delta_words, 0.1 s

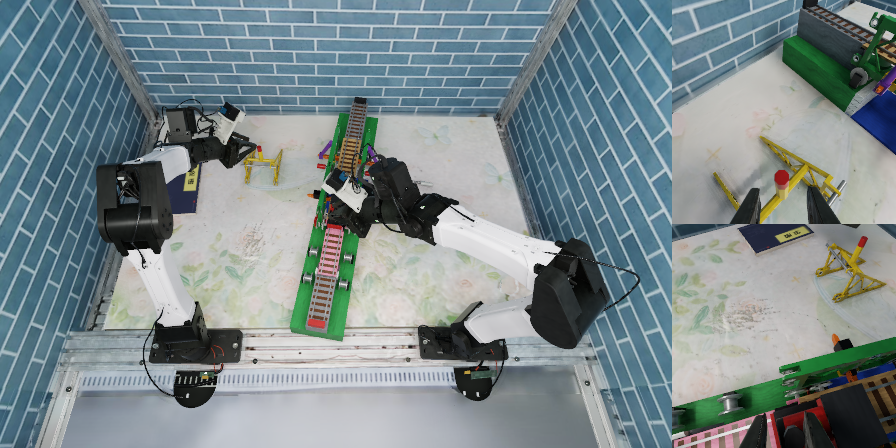R 16 704 430, -73 60 33, 42 1 91, 24. L -217 751 669, 69 45 57, 66 -6 -75, 31. Camera 890, 2 87 49, 100 -2 0

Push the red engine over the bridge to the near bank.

R down 2 near 8 tipaway 0 close 1 L right 0 open 1
